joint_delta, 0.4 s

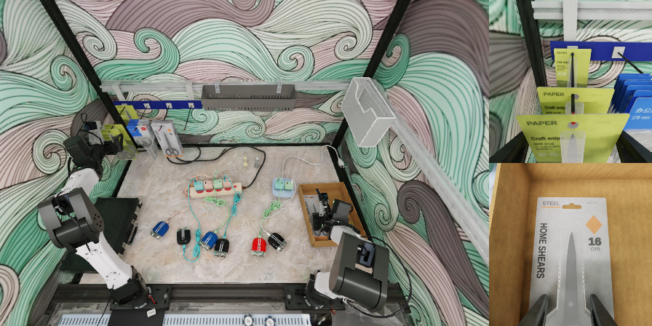R joints -23 80 26 -1 -14 -21, 294 -381 23, 60 2 -80, 5 -100 1, 41. L joints 28 111 85 16 27 5, 550 511 273, 99 1 -16, 2 -100 0, 83. Camera -108 -69 883, 64 1 -77, 0 -100 -1

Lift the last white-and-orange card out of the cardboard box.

R496517508498500498499 L497510516494502500495
